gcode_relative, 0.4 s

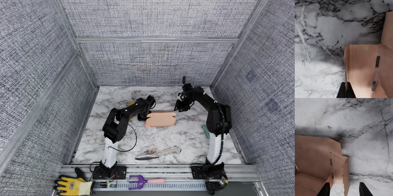R 410 -164 81, 3 37 -93, 1 -93 -37, 39. L 352 93 35, 12 1 -99, 4 -100 -1, 2. Camera -124 72 881, 64 0 -77, 0 -100 0

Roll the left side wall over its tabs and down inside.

T1 G91 G1 X11.0 Y2.8 Z-3.2 A4.9 B-0.3 C-0.1 S40.0
T2 G91 G1 X0.0 Y0.0 Z0.0 A0.0 B0.0 C0.0 S0.0
